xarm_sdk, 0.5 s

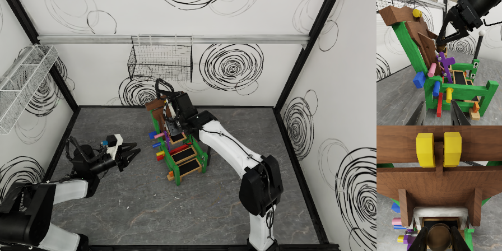R 438 -9 235, 62 33 -71, 46 -89 -1, 28. L 346 144 190, 55 -83 -5, -83 -55 1, 33. Camera -125 -53 897, 64 -1 -77, -1 -100 1
right.set_servo_cartesian([438.3, -8.6, 234.5, -179.1, -45.1, 26.9])
right.set_gripper_position(257)
left.set_servo_cartesian([346.1, 144.0, 189.9, 168.4, -87.2, -44.8])
left.set_gripper_position(297)

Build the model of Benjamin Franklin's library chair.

right.set_servo_cartesian([434.2, -12.2, 236.9, -179.4, -44.4, 26.6])
right.set_gripper_position(399)
left.set_servo_cartesian([346.1, 144.0, 189.9, 167.3, -87.2, -43.8])
left.set_gripper_position(306)
